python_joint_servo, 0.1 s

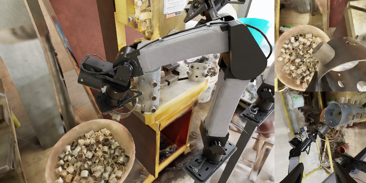R joints 27 81 102 -65 -33 60, 260 51 384, 28 77 -58, -18 -55 -82, 55. L joints 47 88 72 -50 27 46, 294 400 175, 57 -4 -82, -8 -100 0, 5. Camera -134 585 568, 66 -47 -59, -61 -79 -5
right.servo_j([0.469, 1.408, 1.776, -1.132, -0.575, 1.049])
right.gripper.move(0.055)
left.servo_j([0.817, 1.538, 1.265, -0.879, 0.471, 0.802])
left.gripper.move(0.005)

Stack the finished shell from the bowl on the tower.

right.gripper.move(0.056)
left.servo_j([0.824, 1.418, 1.190, -0.732, 0.665, 0.741])
left.gripper.move(0.000)
